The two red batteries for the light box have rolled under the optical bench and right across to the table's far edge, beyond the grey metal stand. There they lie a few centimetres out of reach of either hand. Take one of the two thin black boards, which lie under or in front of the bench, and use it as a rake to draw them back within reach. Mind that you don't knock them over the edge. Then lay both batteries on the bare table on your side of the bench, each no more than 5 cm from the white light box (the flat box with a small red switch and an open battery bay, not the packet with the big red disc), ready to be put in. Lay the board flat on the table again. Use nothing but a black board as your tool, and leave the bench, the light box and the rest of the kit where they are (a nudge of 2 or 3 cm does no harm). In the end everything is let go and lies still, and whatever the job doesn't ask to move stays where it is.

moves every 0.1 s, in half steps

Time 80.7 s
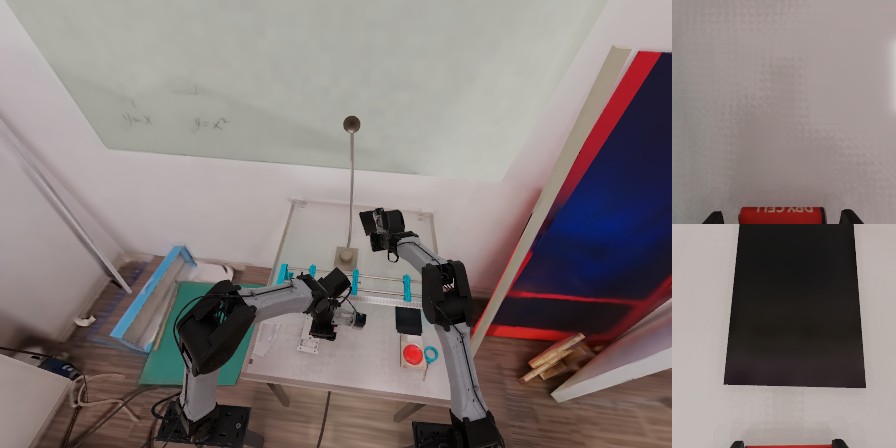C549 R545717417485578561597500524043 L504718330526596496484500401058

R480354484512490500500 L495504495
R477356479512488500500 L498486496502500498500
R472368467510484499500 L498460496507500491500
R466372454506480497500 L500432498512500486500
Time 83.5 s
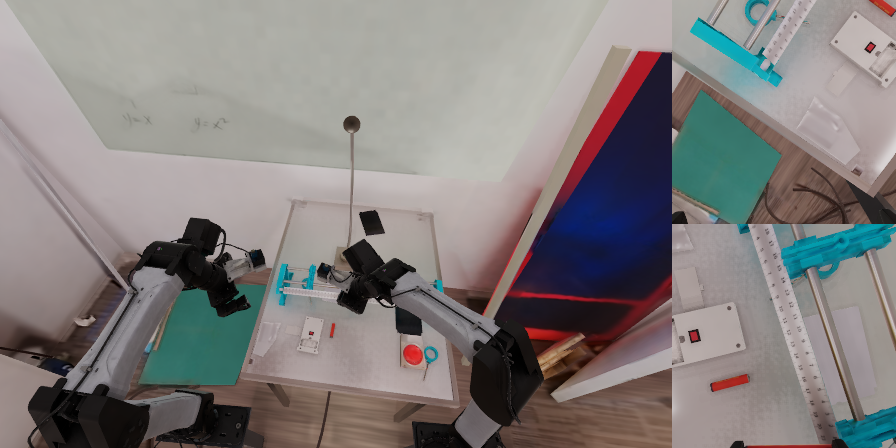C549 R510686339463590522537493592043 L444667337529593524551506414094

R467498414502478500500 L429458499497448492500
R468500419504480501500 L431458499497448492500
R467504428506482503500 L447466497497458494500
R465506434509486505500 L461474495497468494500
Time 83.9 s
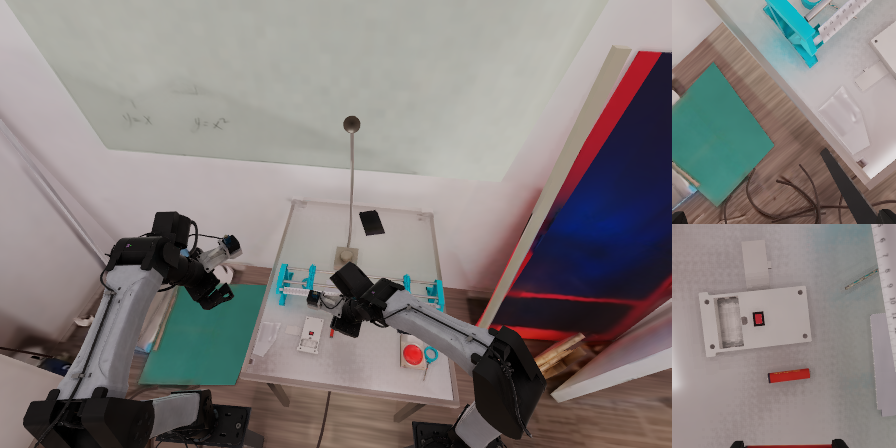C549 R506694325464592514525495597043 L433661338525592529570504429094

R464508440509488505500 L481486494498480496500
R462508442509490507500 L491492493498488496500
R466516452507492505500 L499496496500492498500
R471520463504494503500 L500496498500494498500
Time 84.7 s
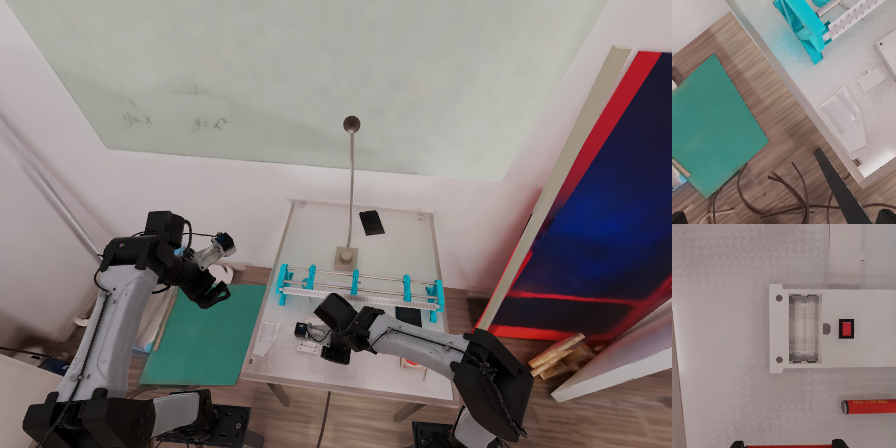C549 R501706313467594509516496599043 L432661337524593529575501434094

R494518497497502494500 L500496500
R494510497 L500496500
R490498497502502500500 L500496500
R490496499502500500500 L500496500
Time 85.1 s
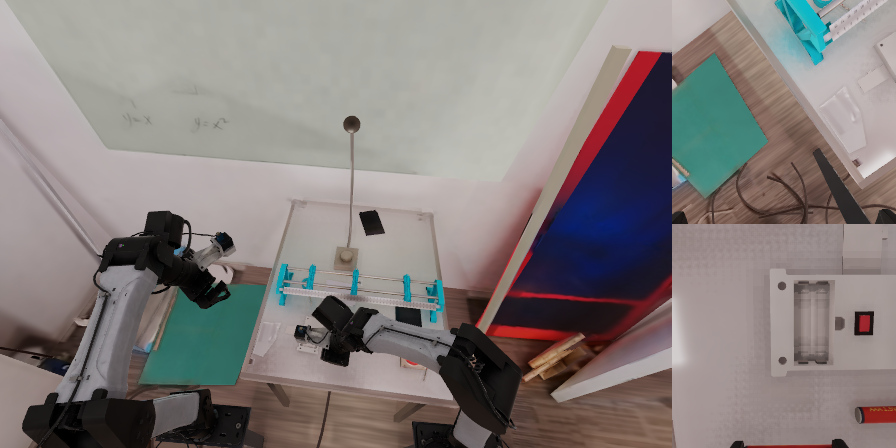C549 R501711313470595507516498599043 L432660337524592530575502434094

R490498497500500498500
R492502499
R490498499500500498500
R486488502
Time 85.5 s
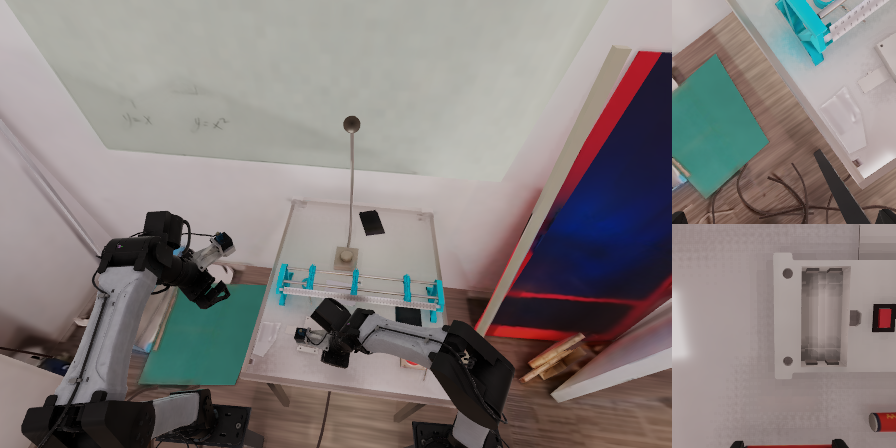C549 R502714312473596505516499599043 L432660337524592530575502434094

R486482502
R486478502
R486476502
R488476502
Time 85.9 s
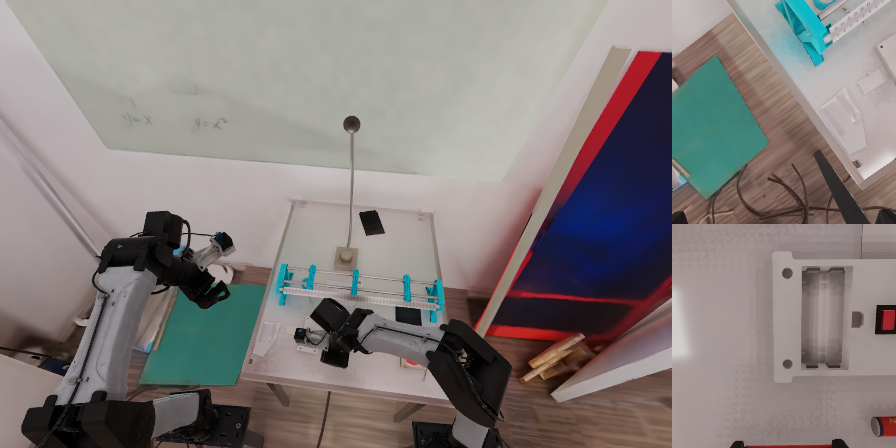C549 R501714313473596505516500599043 L432660337524592530575502434094

R488476502
R490480501
R496484499
R498488500
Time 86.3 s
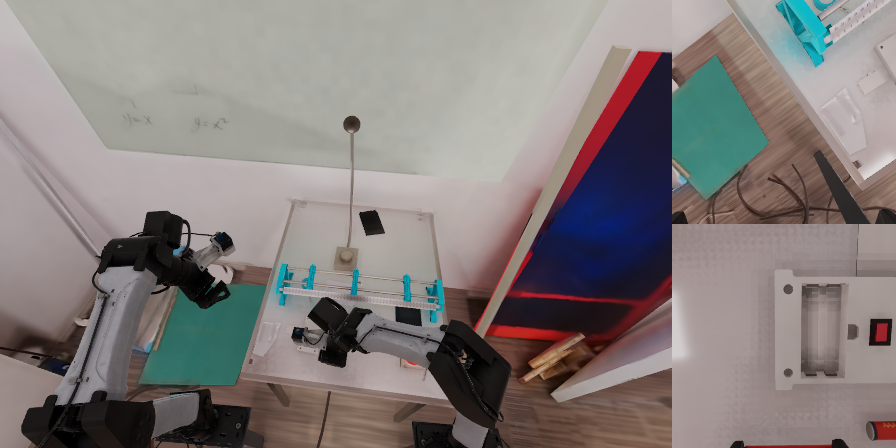C549 R500713313473596505516499599043 L432660338524592530575502434094

R500490500
R498488502
R498490502
R498490502
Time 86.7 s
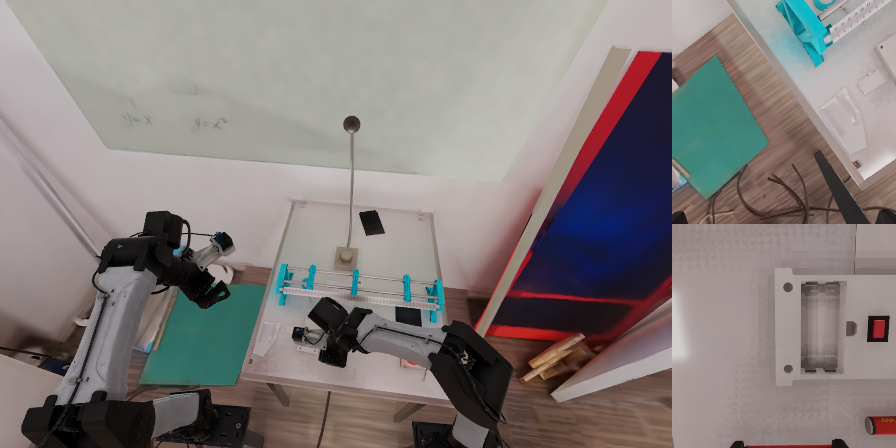C549 R500712313473596506516499599043 L432660338524592530575502434094

R498496502
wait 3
R498508500
R498514500498500498500
R496528501497500494500
R496542501495500493500
R496548499493500491500
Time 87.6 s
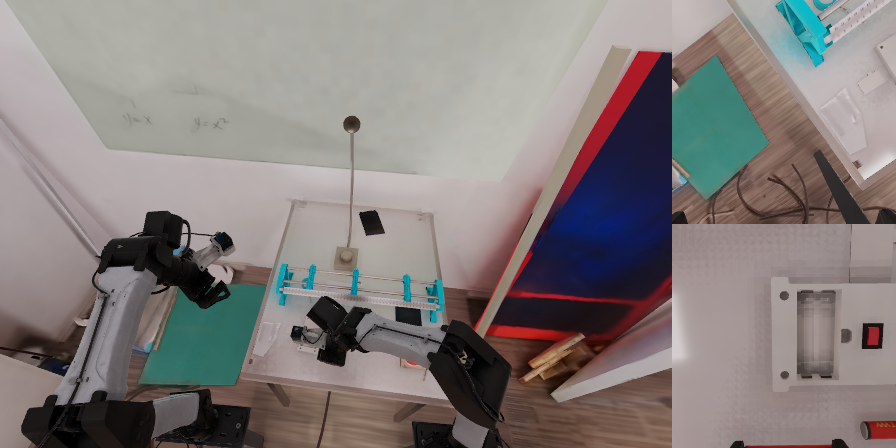C549 R499713313473596506516499599043 L432660338524592530575502434094

R499550496493500489500
R499536496493500493500
R500526498495500495500
R501522496495500495514
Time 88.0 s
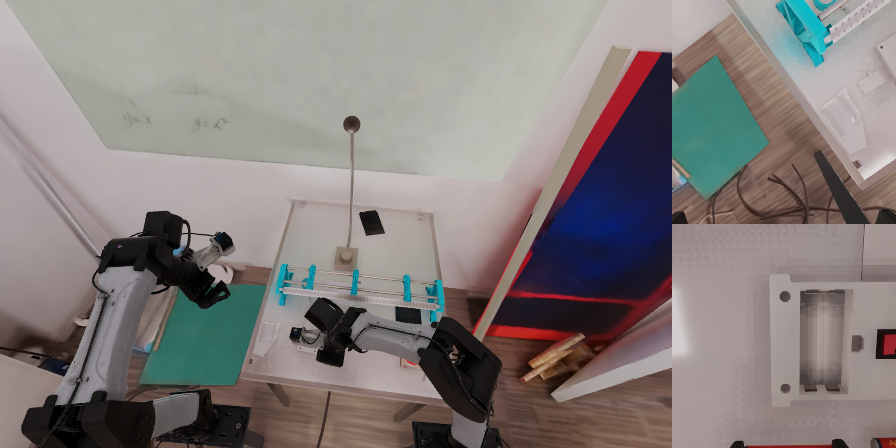C549 R499715313475597505516500599045 L432660338524592530575502434094

R503524496495500495514
R505524493495500495509
R507526493495500495500
R505522493495500495500
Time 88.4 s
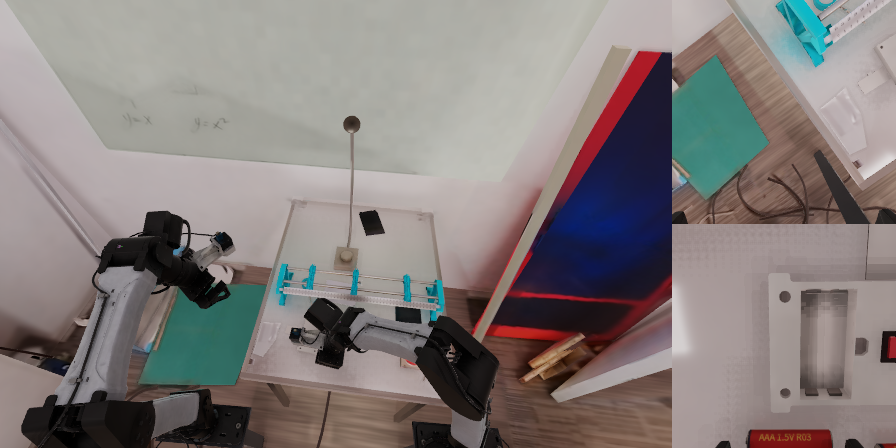C549 R499717313476597504516500599056 L432660338524592530575502434094

R503514496
R501496496500500502500
R500480498503500506500
R500452498507500511500
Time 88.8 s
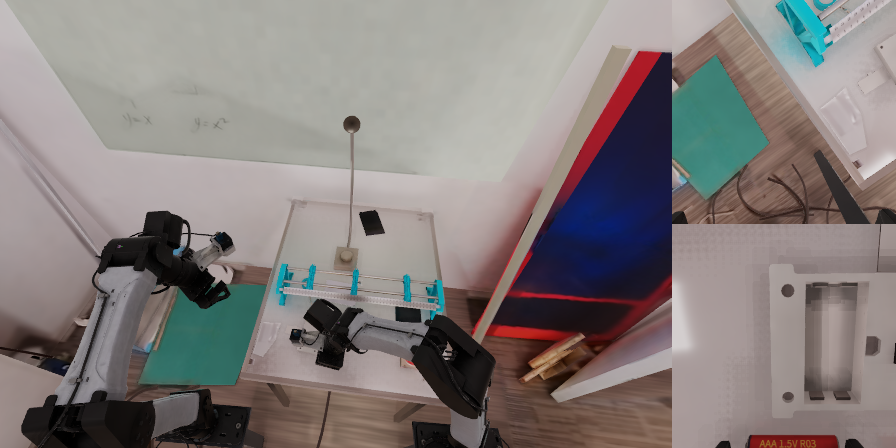C549 R500718313477597503516501599056 L432660338524592530575502434094

R498424498512500519500
R502402500517500524500
R506394501517500524500
R526408501512500519538
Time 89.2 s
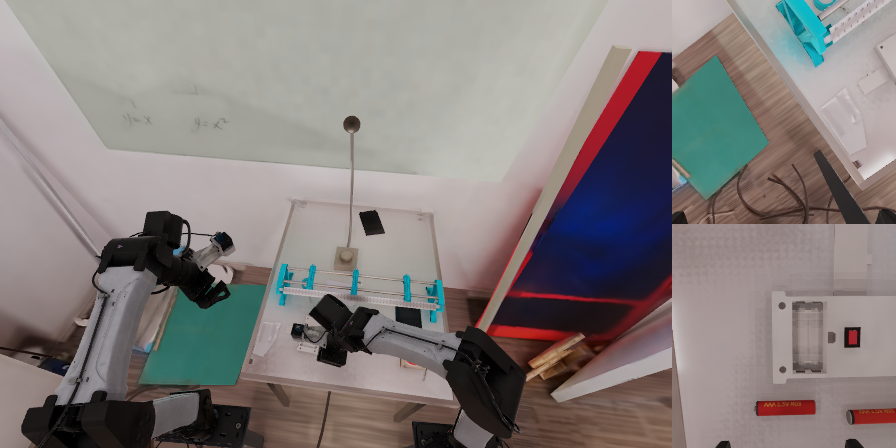C549 R499705313466594511517495598065 L432660338524592530575502434094

R544422498507500511538
R566436496502498504520
R578442496
R582446494
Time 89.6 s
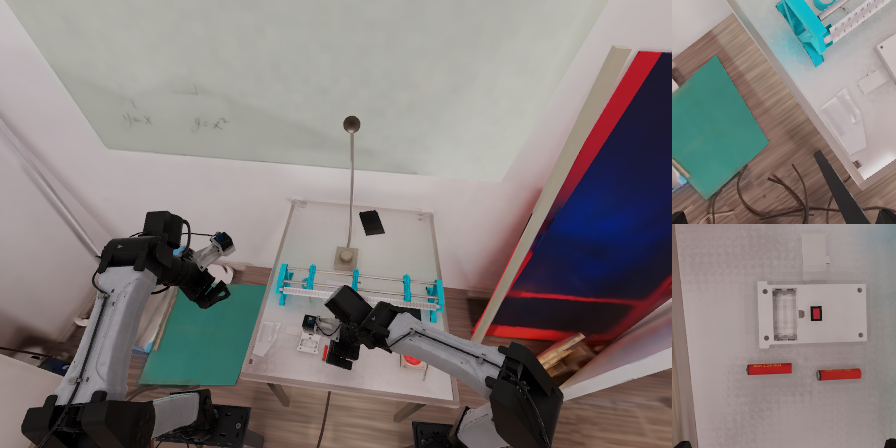C549 R506694315463592514519492598094 L432660338524592530575502434094

R583448487
R583452485498498498500
R585454485496502499500
R585456487496506499500
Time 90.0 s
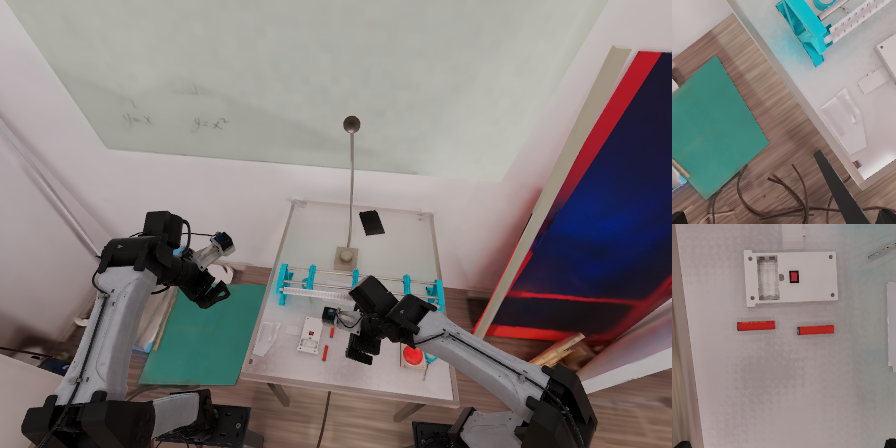C549 R516686315463592516521492597094 L432660338524592530575502434094

R587460487496510499500
R587462487496516499500
R585462489496520499500
R586464491494526499500
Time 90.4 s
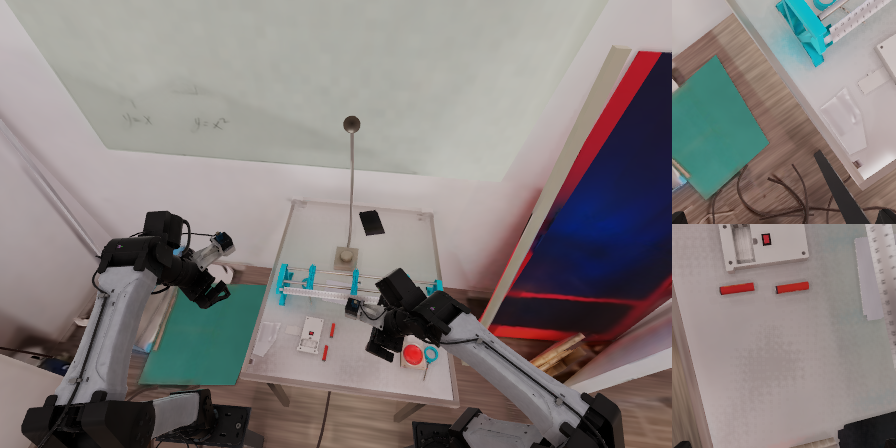C549 R531679316466592519533493594094 L432660338524592530575502434094

R588466493494530499500
R586464495496534501500
R584460497498536502500
R582458498498538502500
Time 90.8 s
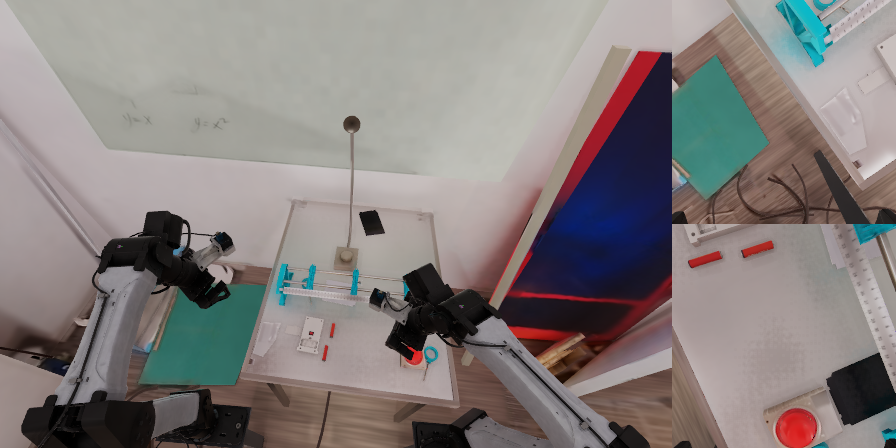C549 R544675316471593522549495587094 L432660338524592530575502434094

R576462498498536500500
R558470497498528500500
R550474494500522500500
R546478494500520500500
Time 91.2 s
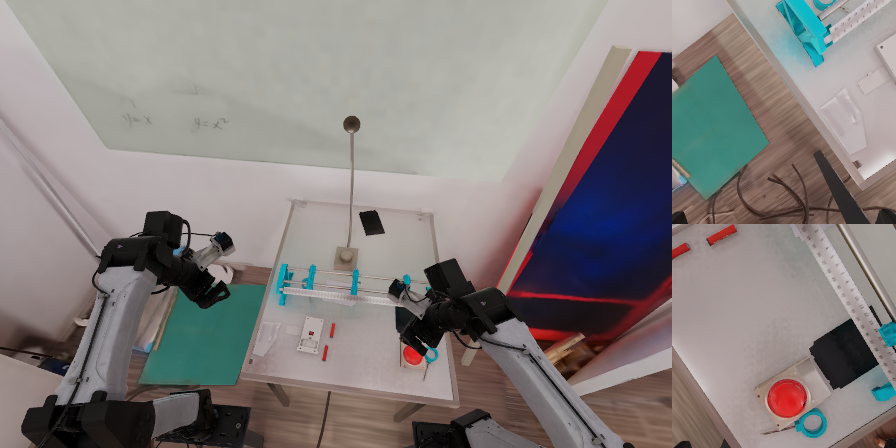C549 R553672317474594524562497578094 L432660338524592530575502434094

R542476497502518500500
R536476497504516499500
R530478498504514499500
R524480497504512499500
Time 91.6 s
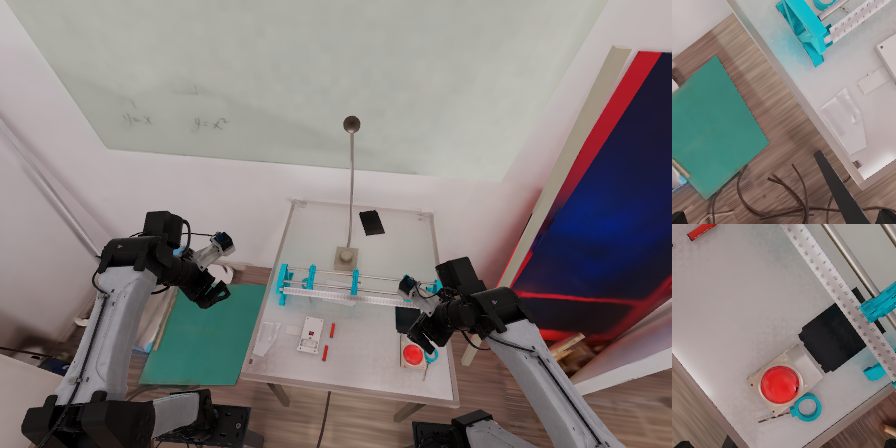C549 R557670317477594525568497574094 L432660338524592530575502434094

R524480497504510499500
R524480497504510499500
R526480499504510499500
R522482497506510499500
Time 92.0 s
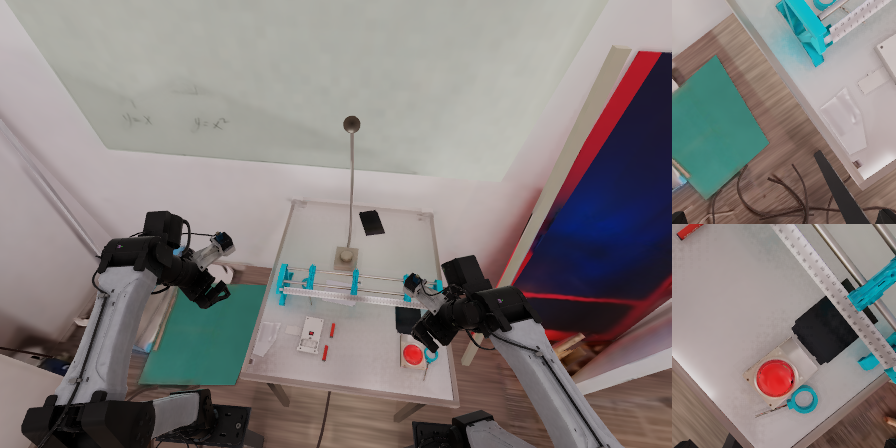C549 R560669317478594525571498570094 L432660338524592530575502434094

R516484498506506499500
R512486496506504499500
R512486496504504501500
R510486497504504501500
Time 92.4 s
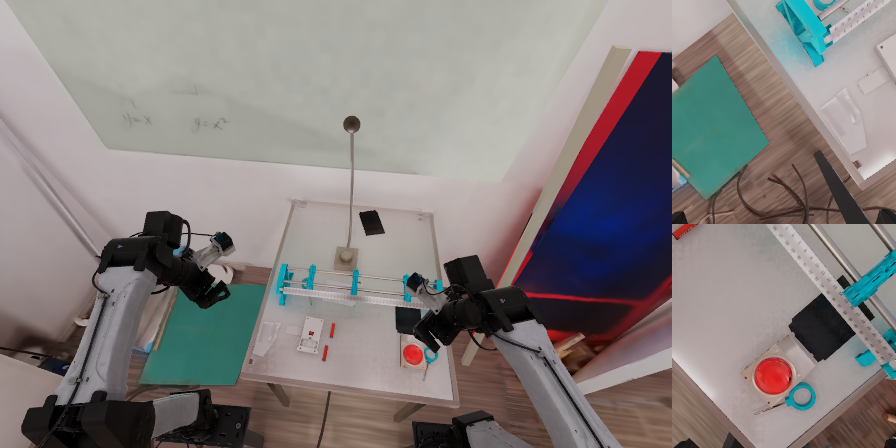C549 R561669317479594526572497569094 L432660338524592530575502434094

R508486497506502501500
R504488498
R502492500
hold
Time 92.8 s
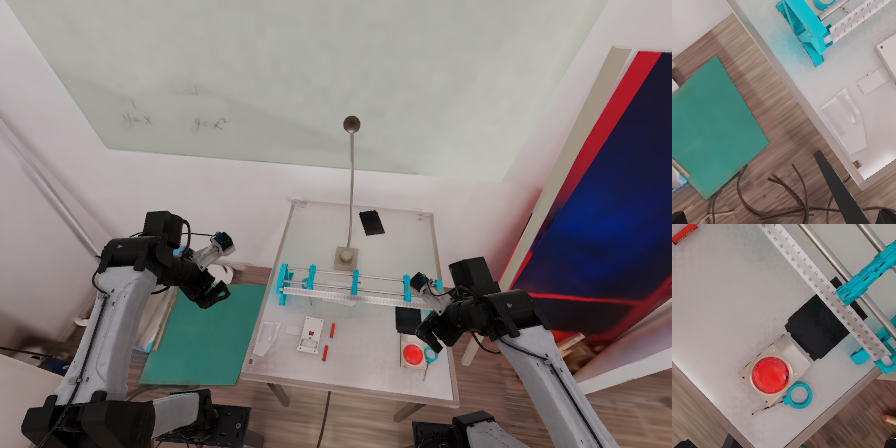C549 R562667317479593529573496568094 L432660338524592530575502434094

hold
hold
hold
hold
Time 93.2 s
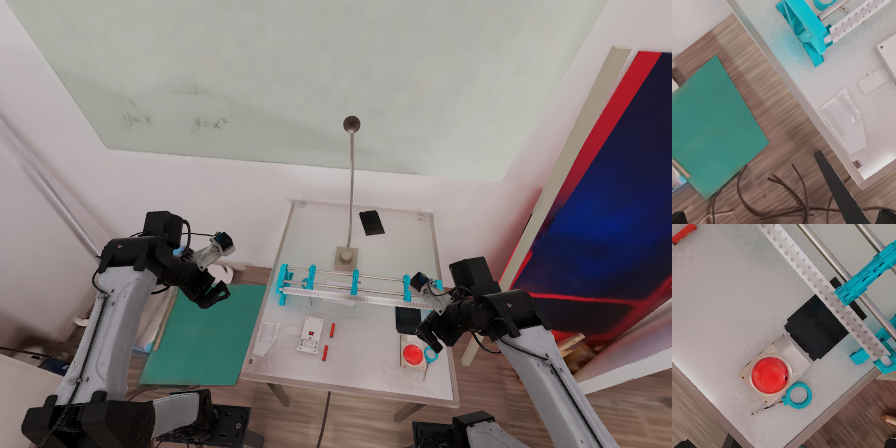C549 R562667317479593529573496568094 L432660338524592530575502434094

hold
hold
hold
hold
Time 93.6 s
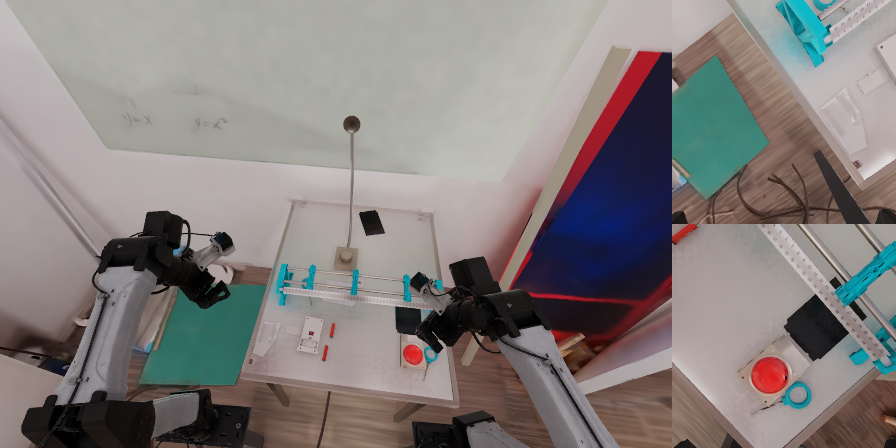C549 R562667317479593529573496568094 L432660338524592530575502434094

hold
hold
hold
hold
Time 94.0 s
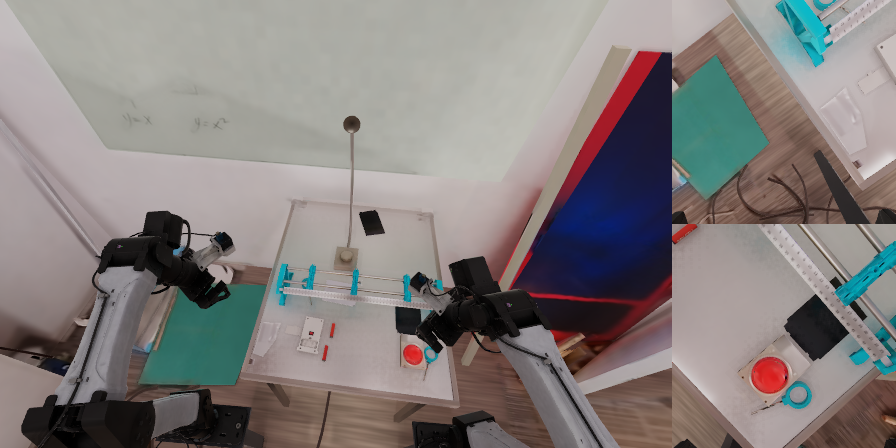C549 R562667317479593528573496569094 L432660338524592530575502434094

done
